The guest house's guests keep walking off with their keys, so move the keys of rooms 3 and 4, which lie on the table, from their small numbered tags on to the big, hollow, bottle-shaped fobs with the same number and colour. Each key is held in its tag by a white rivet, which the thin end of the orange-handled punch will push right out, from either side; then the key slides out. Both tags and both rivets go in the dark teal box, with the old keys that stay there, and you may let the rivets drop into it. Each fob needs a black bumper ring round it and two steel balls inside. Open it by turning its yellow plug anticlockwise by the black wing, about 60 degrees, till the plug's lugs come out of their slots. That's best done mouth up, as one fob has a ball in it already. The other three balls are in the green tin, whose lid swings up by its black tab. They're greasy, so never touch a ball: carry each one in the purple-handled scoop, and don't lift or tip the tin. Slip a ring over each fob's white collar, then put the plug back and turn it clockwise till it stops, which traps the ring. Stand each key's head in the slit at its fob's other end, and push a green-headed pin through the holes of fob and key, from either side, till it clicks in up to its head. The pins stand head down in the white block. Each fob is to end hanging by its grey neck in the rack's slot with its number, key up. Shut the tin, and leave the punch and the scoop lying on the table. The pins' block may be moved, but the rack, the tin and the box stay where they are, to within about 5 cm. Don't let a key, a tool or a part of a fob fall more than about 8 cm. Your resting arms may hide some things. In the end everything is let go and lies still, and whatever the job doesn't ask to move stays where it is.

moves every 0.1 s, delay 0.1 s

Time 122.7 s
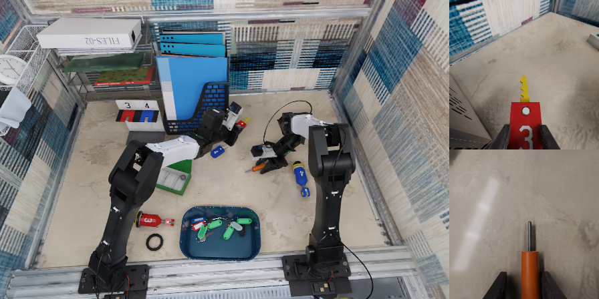C556 R534720376440577478467502594037 L515702412559548565574500433029

R495501503
R495500502
R496500502
R497500501
hold
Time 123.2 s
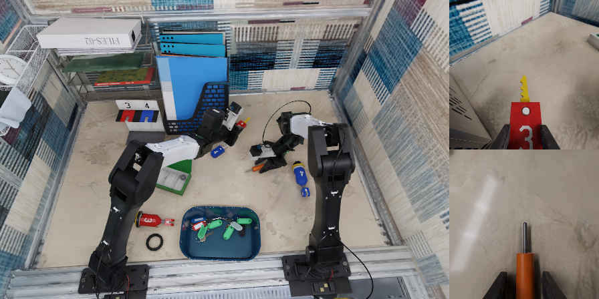C556 R533721377440577479467501595037 L515702412559548565574500433029

hold
hold
R499500500500500500463
R499500500500500500463
R499500500500500500484
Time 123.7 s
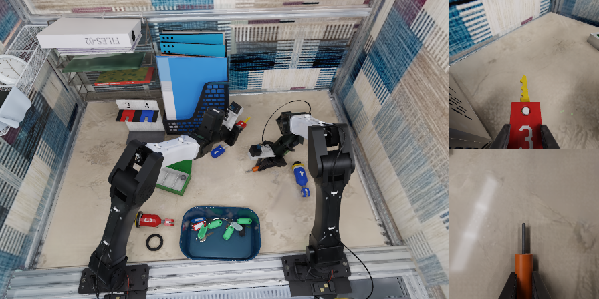C556 R533721377440577479468501595016 L515702412559548565574500433029

R500500500500500500485
R500500500500500500485
R500486500
R500472499
R499458490491508498490
R499448480483516496490
R498445469475523494490
R497448464470528492490
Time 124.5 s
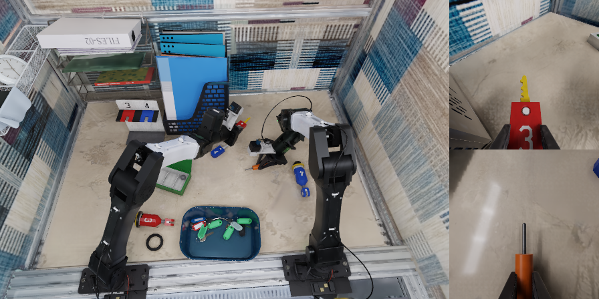C556 R533713374441577476476511596016 L515702412559548565574500433029

R497454460466530491490
R497460457463532490490
R497462455462532489490 L497498487500502500490
R497461455462532488490 L494496474500504500490
R495462456463532486490 L487492452500507500490
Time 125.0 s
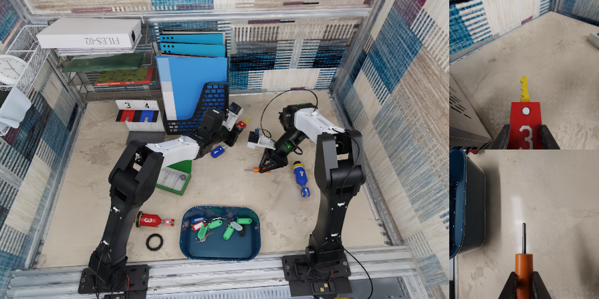C556 R532700362441574468514548587016 L515704410559549565574500433029

R493463456462532485490 L486475438503510498490
R488466455462531484490 L488459429506513496490
R484469456462531484490 L490453427508515494490
R478472456463531483490 L490459426507515494490
R474474458463530482490 L487469424505515496490
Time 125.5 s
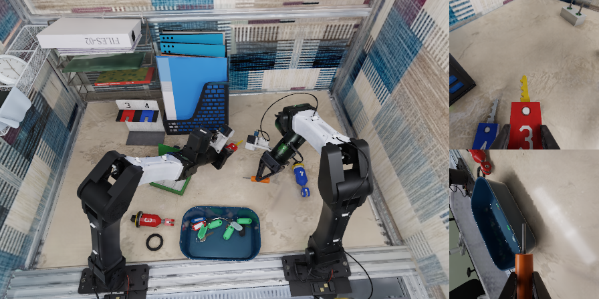C556 R528691349442571459549570552016 L506704387562553557568499427029

R470476459463530480490 L486478422504515497490
R468478461464529479490 L485482420504516497490
R467480462464529477490 L484486420503516497490
R467480463465529476490 L484489420503516498490
R467481465465528475490 L484493420502515498490
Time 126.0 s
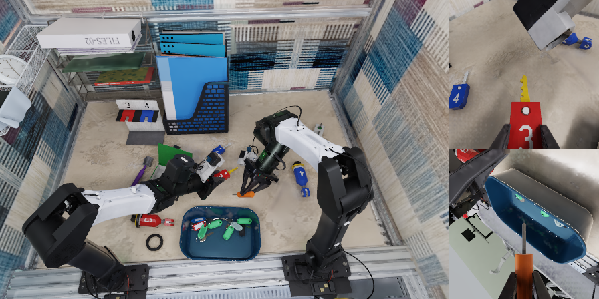C556 R514684332447565445579562497016 L498697353573550546554499416029

R467481466466527474490 L482499419501515499490
R467482468468526473490 L480504421500514500490
R466482470470525472490 L478507425499512502490
R468489478477520478490 L480508440498509503490
R470497486484516485490 L482510453498506503490
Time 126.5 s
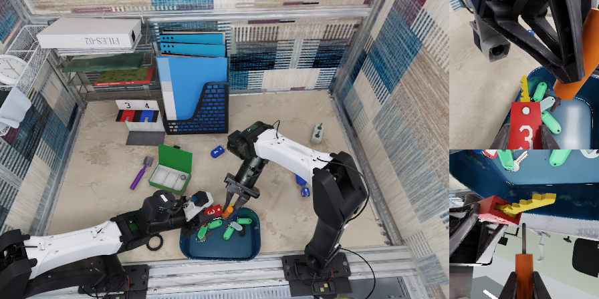C556 R502681316454559433588520457016 L493694321583545532535502406029

R480500496492511491490 L486513475497502504490
R487501504497508496490 L491514485496501505490
R493500508501505500490 L495512491496501505490
R496499508502503502490 L497510492497501504490
R497499507503502503490 L498508492497502503490
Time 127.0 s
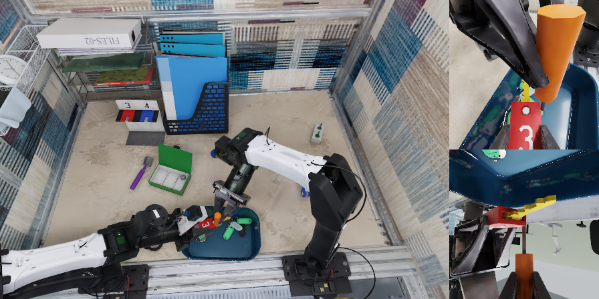C556 R496681312455557431585503447016 L490695314583546532534502406029

R497499506503501503490 L499507492497503502490
R497499506503501503490 L499506492497503502490
R499499505503500503490 L500504493498503501490
R501498501 L499501498
R502498498 L499499501
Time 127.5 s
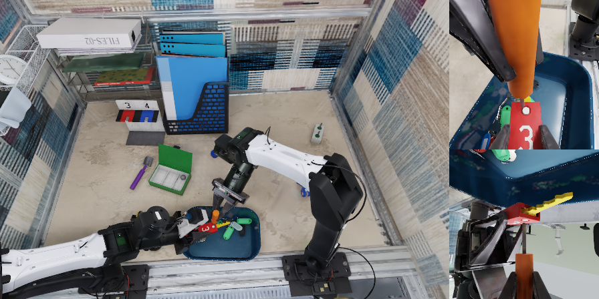C556 R495681314452557433584506445016 L490697311582550528532501405029

R502498498 L499499502
R502498498 L500498503
R502498498 L500498503
R502498498 L500498503
R502498498 L500498502
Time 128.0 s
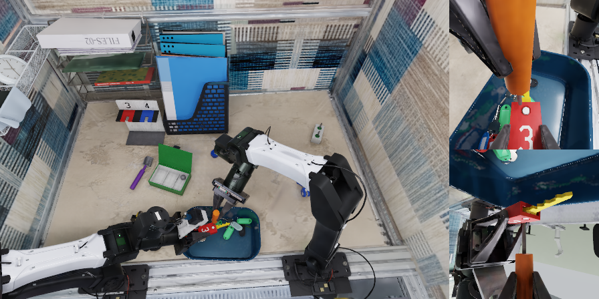C556 R495681314452557433584507446017 L489698311582550527531500405029

R501498499 L501498502
L501498502
L501498502
L501498502
hold
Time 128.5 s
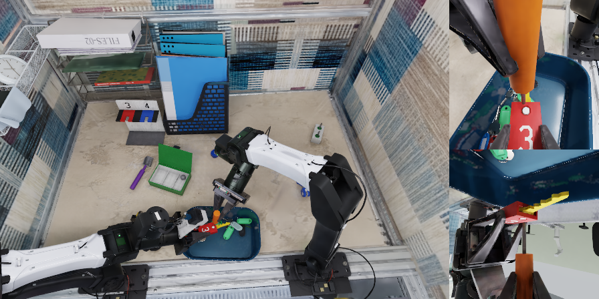C556 R495681313453557433584506446017 L490697311583549528532500405029

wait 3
R499500498
R497500496
R497501496
R497503497
R498504498
R498506498
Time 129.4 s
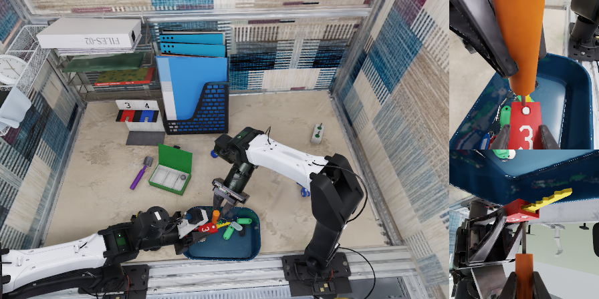C556 R495680313453557433584506446016 L490697311583549528532501405029

R499508497
R499510497
R499511497
R498511497
R498513497
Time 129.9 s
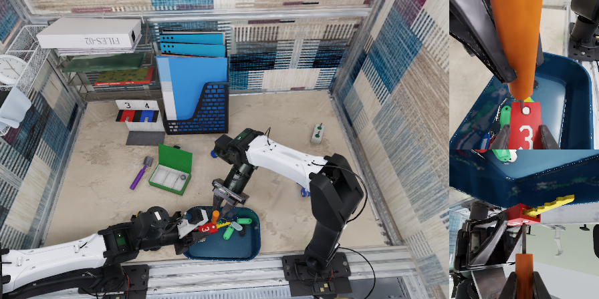C556 R495682313452557433584507446016 L490697311583549528532501405029

R498515496
R498515497
R498516497 L500497500
R499514497 L501496500
R499513497 L502495501
